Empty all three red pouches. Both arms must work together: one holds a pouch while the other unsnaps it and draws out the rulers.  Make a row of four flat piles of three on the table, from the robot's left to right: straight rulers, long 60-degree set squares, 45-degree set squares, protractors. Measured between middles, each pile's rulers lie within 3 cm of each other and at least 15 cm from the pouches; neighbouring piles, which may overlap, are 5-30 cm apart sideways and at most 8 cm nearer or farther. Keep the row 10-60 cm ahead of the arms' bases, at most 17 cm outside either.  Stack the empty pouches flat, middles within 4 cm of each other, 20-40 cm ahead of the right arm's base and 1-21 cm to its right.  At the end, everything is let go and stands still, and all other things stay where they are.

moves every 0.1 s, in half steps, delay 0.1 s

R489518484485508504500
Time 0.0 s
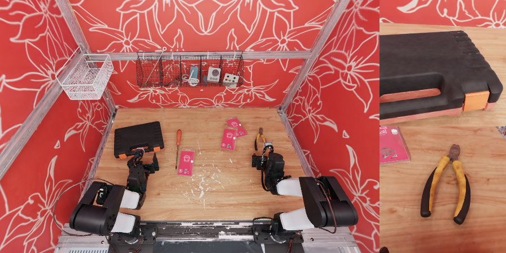C550 R595705371518546587598483489093 L442696367494525597600498507094

R476536469470516507500
R451532466463520510500
R434514471463520510500
R407496477463518512500
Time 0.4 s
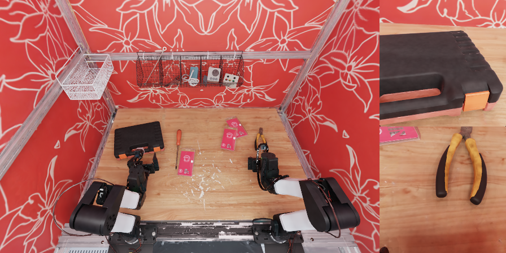C550 R586709368518559579598484489093 L442696367494525597600498507094

R387488477460516513500
R371486475458514513500
R370496473452514511500
R376508465447516508500
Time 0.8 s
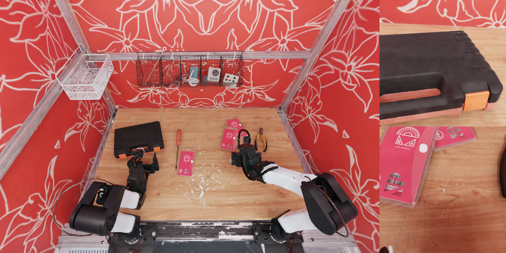C550 R561702370510571569599492493093 L442696367494525597600498507094

R379506461445516506500
R377502460446516505500
R376498459446514505500
R376500455445514504500
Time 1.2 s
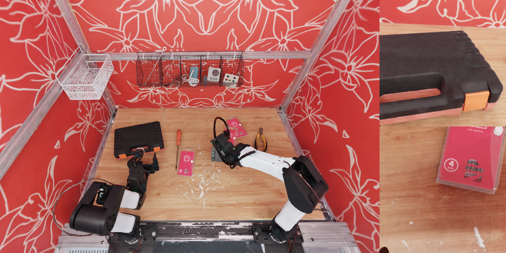C550 R535700370507585552600497492093 L442696367494525597600498507094

R382502451440512503500
R387500447440512500500
R390500447440510497500
R374496475458506506500
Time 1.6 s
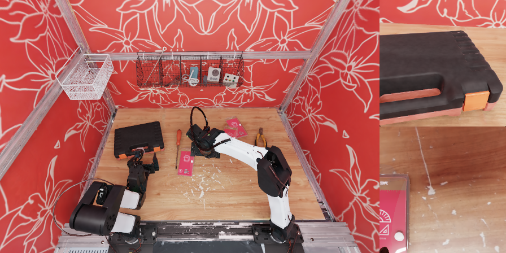C550 R513697370502594535599502490093 L442696367494525597600498507094

R358492506475502516500
R416514495482502507500
R480540477480504493500
R528546459478504483500
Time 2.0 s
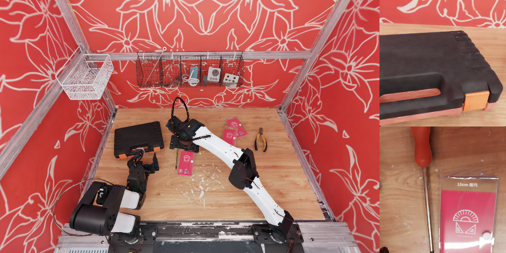C550 R490695373491596527599512490093 L442696367494525597600498507094

R526534472484504485500
R518528479488502489500
R514518485492502491500
R512518487493502492500
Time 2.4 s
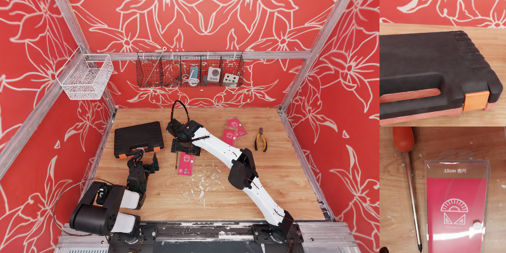C550 R492698371494597523599509489093 L442696367494525597600498507094

R512516487493502492500
R511516488493502492500
R507512490495500494500
R504510495
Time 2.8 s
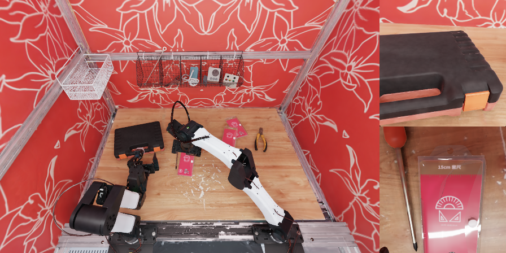C550 R493699370497598521599506487093 L442696367494525597600498507094

hold
R494494501
R493490502
R493492502
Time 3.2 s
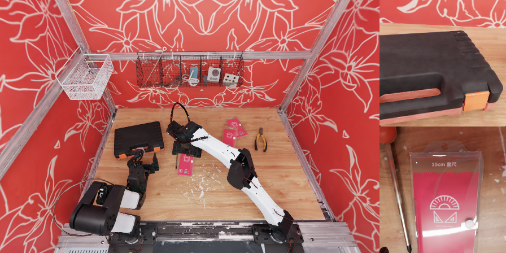C550 R493700370498598520599505487093 L442696367494525597600498507094

R497496500
hold
hold
hold
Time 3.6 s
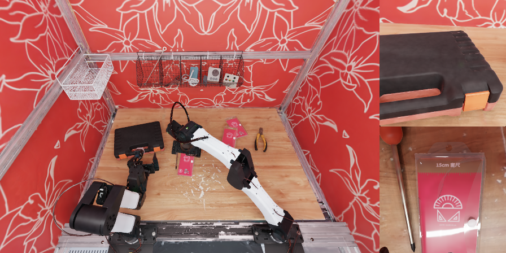C550 R493700370497598520599506488093 L442696367494525597600498507094

hold
R500512503502500497500
R501524506504500495500
R503548510507500488500
R506572515509500482500
R505574516509500482500
R507566518510502483500
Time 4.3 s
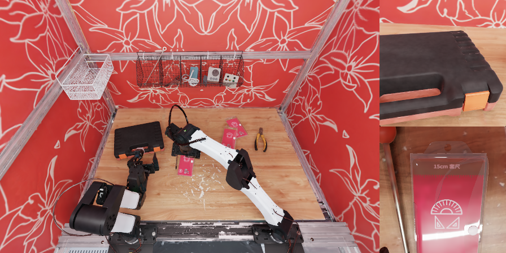C550 R493707370503598522599500489093 L442696367494525597600498507094

R506538515508502489500
R506518512509502494500
R507512510507502498500
R507516508505502496500
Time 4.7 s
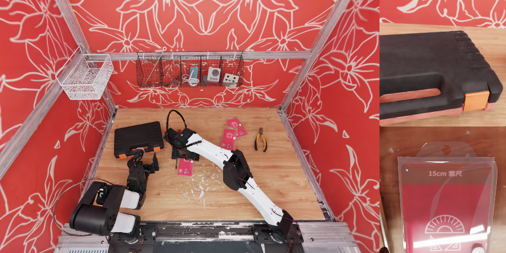C550 R493712371507597523599496489093 L442696367494525597600498507094

R504512508
R503512510506502499500
R504520508
R505522506
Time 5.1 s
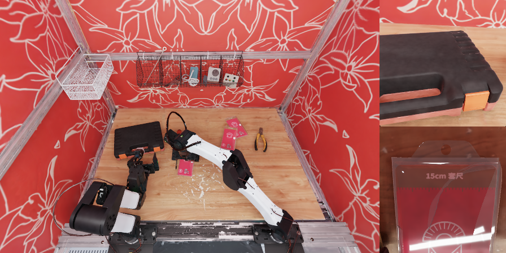C550 R493714371507597523599496489093 L442696367494525597600498507094

R505520506
R505518506
R504512508
R505508506
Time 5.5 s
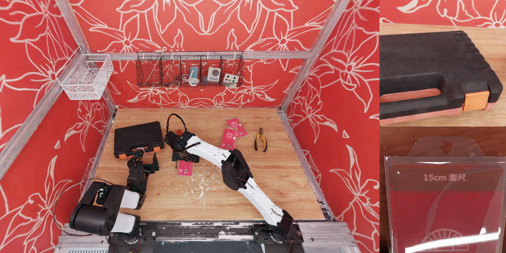C550 R493717371507597524599496489093 L442696367494525597600498507094

R506508505
R509508504
R509508504
R509508504
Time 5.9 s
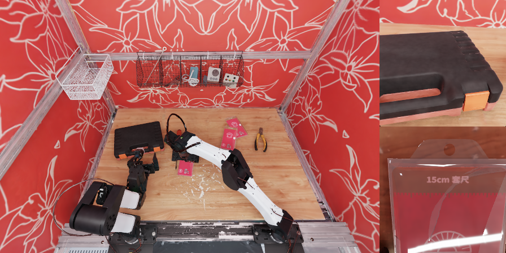C550 R493717371506597524599497489093 L442696367494525597600498507094

R510508503
R509508502
R509508502
R509508502
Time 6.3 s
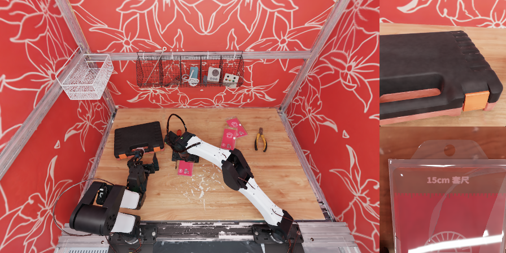C550 R493717372506597525599497489093 L442696367494525597600498507094

R509508502
R507508500
R507508500
R507508498
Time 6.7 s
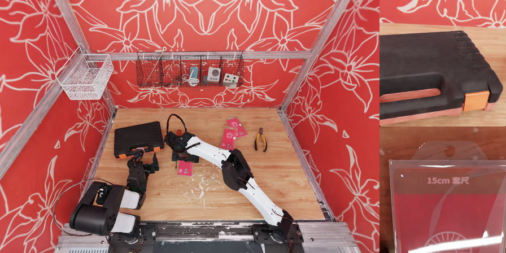C550 R493717372506596526599497488093 L442696367494525597600498507094

R507508498
R505508496
R504508498
R505506496
R505508496
R504508498
R504506498
R504506498
R503506500
R503506500
R503506500
R503506500
R501506498
R503506500
R503506500
R503506500
R500506500500500500483
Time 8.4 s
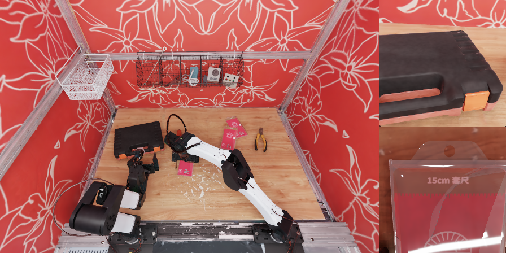C550 R493717372506596526599497488093 L442696367494525597600498507094

R498506499500500500483
R501506498498500499490
R502504497498500499492
R502504497498500499492
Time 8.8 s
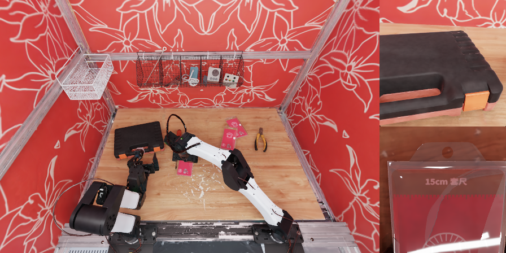C550 R492717372506596527599497488085 L442696367494525597600498507094

R502504497498500499492
R502506497
R502506497
R502504497
R502504497
R502504497
R502504497
R502504497
R502504497
R502504497
R515494486493502492490 L500500500500500500466
R528482476488504486490 L500500500500500500466
R525448476490512493490 L499522494491500496483
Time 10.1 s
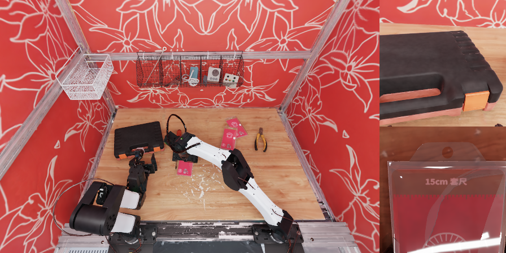C550 R493717372507596526599496488085 L442696367494525597600498507060

R521416478492520501490 L500544487479498492500
R526380485497540518490 L518554473470500477500
R526350495505558534490 L534556461464504465500
R573360480501578536490 L569522452469510442500
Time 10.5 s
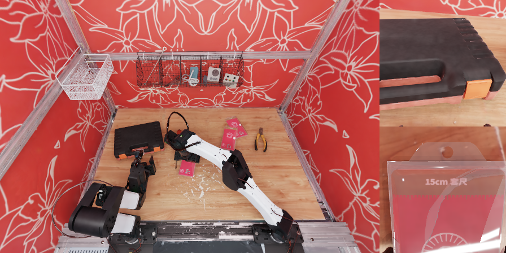C550 R498712369514597520596492474085 L443700364496533594599491508060

R612360461498588533490 L592500447469514424500
R623370453499586532490 L623476443470520407500
R605386464503580532490 L636460442468524396500
R565412476507560530490 L644452438466530389500
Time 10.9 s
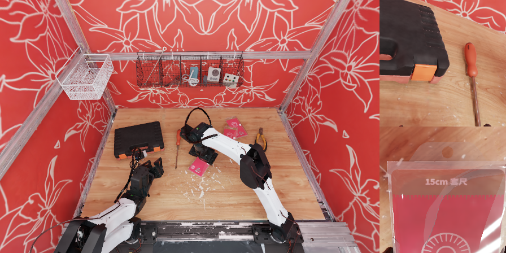C550 R522700362517598508577492436085 L461692357523534591587451497060

R536430485508542526490 L644446438465532386500
R504440495510522523490 L642444434466534389500
R486444502512512521490 L642436434469536389500
R479442504513506522490 L626446439471532403500
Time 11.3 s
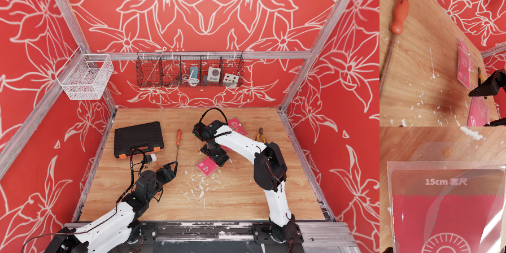C550 R529699360517599504565492424085 L484685346556526579549413494060

R479442504514502521490 L612464441471530416500
R479442504513502520490 L580498450470522443500
R479438504513500520490 L561508458476518462500
R482440507513500520490 L531490478488508473500
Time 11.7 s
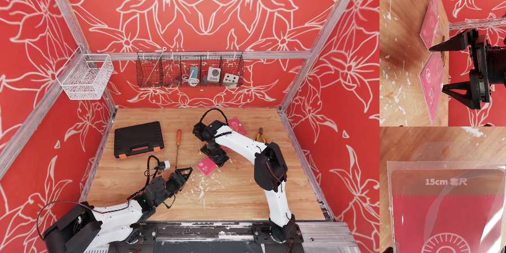C550 R529698360515599504564493423085 L498687338572521566524403505060

R485452506511500516490 L516480492497504480500
R488470506507500510490 L504482498500500487500
R494490505 L502492497500502493500
R498502503
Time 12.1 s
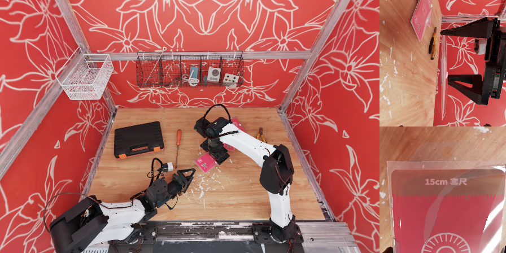C550 R527691360507599510564503423085 L501685337575516564514401508060

R499506502 L501502496
R499506502 L500504497
R500506500
R502506501
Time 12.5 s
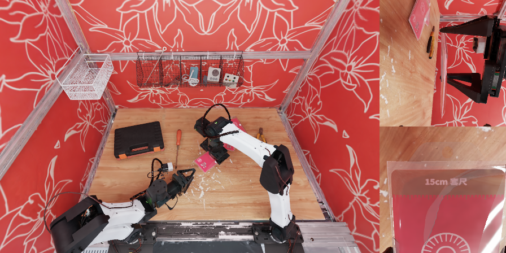C550 R527691360507599510564503423085 L501685336576515564513401508060

R502506501
R500506500
R500506500
R500506500
R502506501
R500506500 L510502507498498503500
R500506500 L518504516495498506500
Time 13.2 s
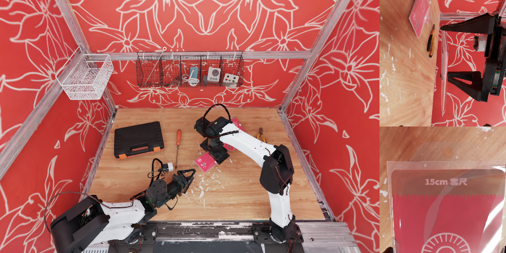C550 R527691360507599509564503423085 L501686336576516563514401508060

L534486531498498503500
L552460544501498498500
L552466544
L544486538
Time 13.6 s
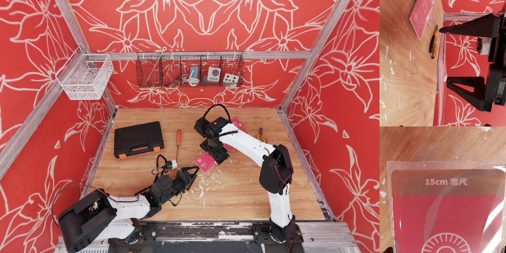C550 R527691360507599509564502423085 L508684341576517563515402509060

L531508528499498502500
L528506526499498502500
L522488521
L516478515505498494500
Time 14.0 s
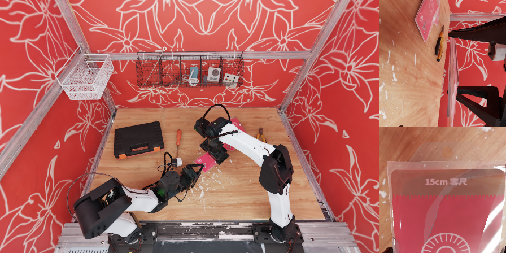C550 R527691361507599509564502423085 L511689344575522562519403512060

L510478510505498494500
L508478509504498495500
L508482509
L508482509
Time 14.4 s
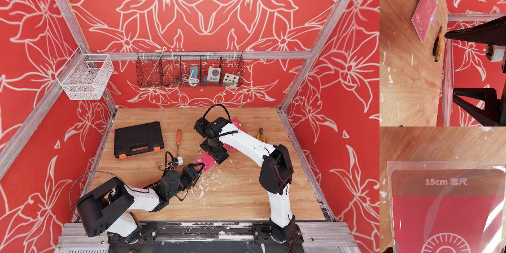C550 R527691361507599509564502423085 L512688344575521563518402511060

L507486508
L504492505
hold
hold
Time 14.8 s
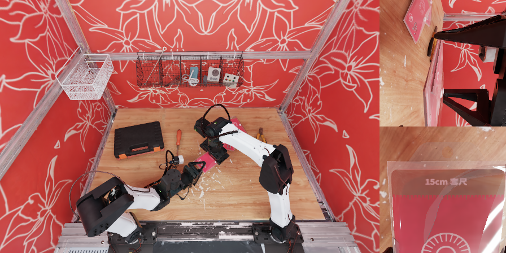C550 R527691361507599509564502423085 L513686345575519563516402510060

hold
hold
hold
L500502500500500500460
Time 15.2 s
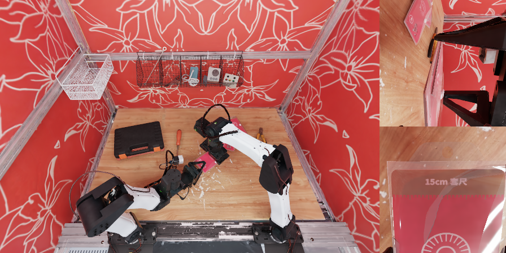C550 R527691361507599509564502423085 L513686346575519563516402511060

L500500500500500500460
L500500500500500500460
L500494500503500500479
L502484501506502495492
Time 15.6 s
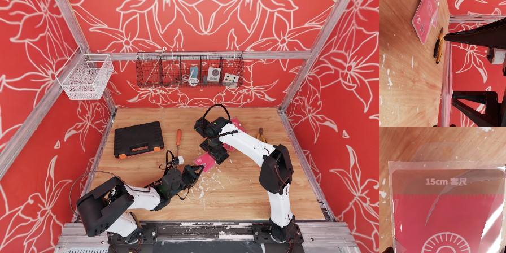C550 R527691360507599509564502423085 L512688345574522563519403511008

L502486501504500495492
L502486501502500494492
L502486501502500494492
L502486501502500494492
L502486501504500495492
L502486501504500495492
L502488501
L502488501
L502488501
L502488501
L502488501
L502488501
L502488501
L500488500
L500488500
L500490500
L502490501
L502490501
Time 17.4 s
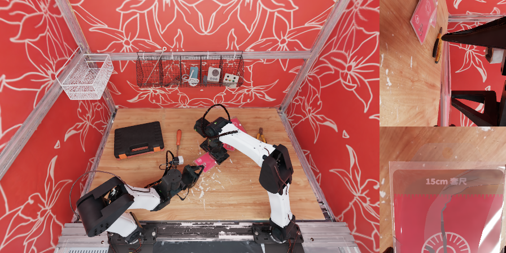C550 R527691360507599509564502423085 L512688345574522563519402511008

L500490503
L500490503
L500490503
R506500495498500496514 L502490501
R514500488495500494510 L502490501
R514482491495500494508 L502494501
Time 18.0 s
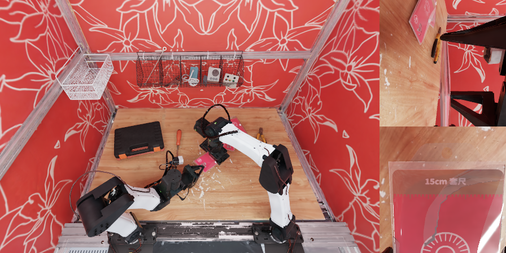C550 R527691361508599509564502423093 L513682346576513564511401507008

R516466489494498495500 L497532498493502512493
R508450499497498500500 L495564496485502524493
R501444506500500503500 L495572496482502527493
R500464497495498504500 L498572493482502527493
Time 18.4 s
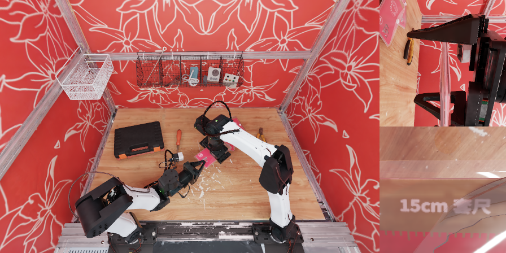C550 R527685362507599512564505423093 L513678346576506565506400503008

R499486484488494503500 L496570495484502525493
R498500463473490512500 L498564493485502524493
R495500446463488522500 L496554495486502519493
R513496440460492530500 L498542493489502514493
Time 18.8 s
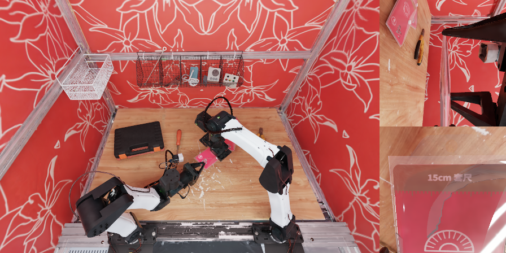C550 R526683361503600507565504424093 L513683346575514564512401507008

R531490436459496534500 L498530496492502511493
R538488433466498529500 L498518496495500506493
R534484431476496522500 L494508505
R515484444485494516500 L494500505
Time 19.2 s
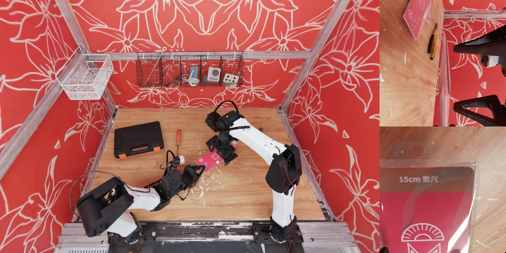C550 R534686354494599491562497422093 L513686344576520562517402510008

R497486460490492513500 L496498505
R490484480495494514500 L496498505
R489484484494494511500 L498496503
R492486484496494509500
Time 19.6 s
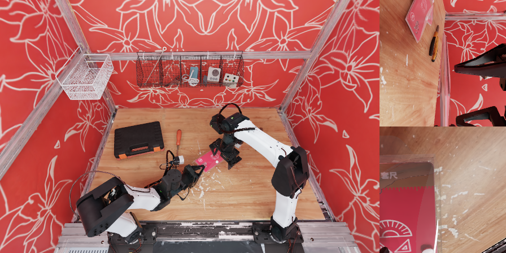C550 R535686351492599488563496422093 L513687345575520563517402510008

R492484484496494509500
R495486486497496508500
R498488489
R502490491
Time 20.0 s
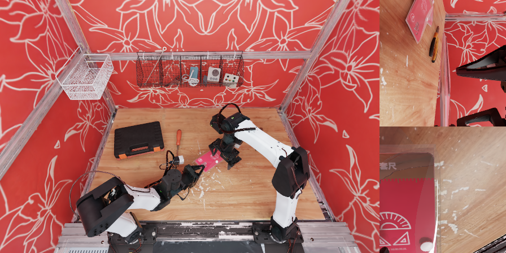C550 R534684350488598487565498424093 L513687345575520563517402510008

R503496492
R504500495
hold
hold
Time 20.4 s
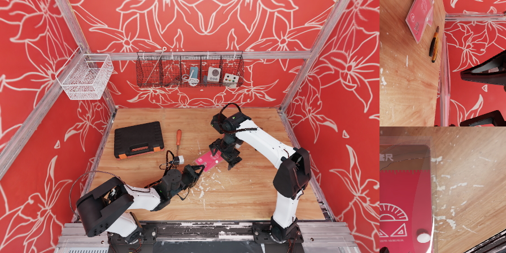C550 R534684349488598487565498424093 L513687345575520563517402510008

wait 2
R494514501502500501500
R490524500502500504500
R495534494499500504500
R496534489500500503500
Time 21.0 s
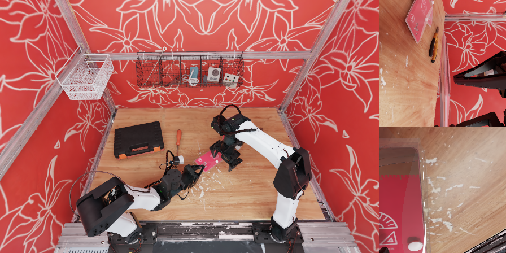C550 R535687347489598484565495424093 L513686345575520563517402510008

R492520497
R490510503 L500494500
R496508499 L500492500
R500508493 L500492500
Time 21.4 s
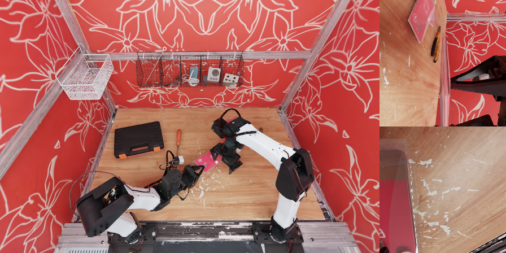C550 R535689346488598485565496424093 L513687345575521563518402511008

R508508483 L500492500
R514508478 L500492500
R516508475 L500494500
R518508473 L499494502
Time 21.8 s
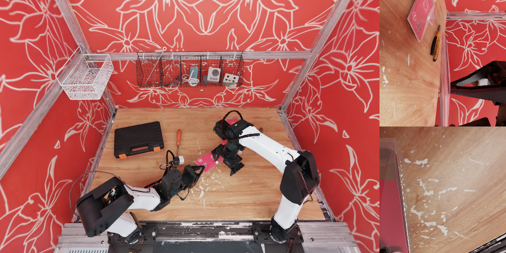C550 R537689344486598487565499424093 L513687344576521562518402511008

R514508478 L498494503
R512508481492500497500 L495496506
R510510483489500494500 L494498508
R510510483489500494500 L494500508
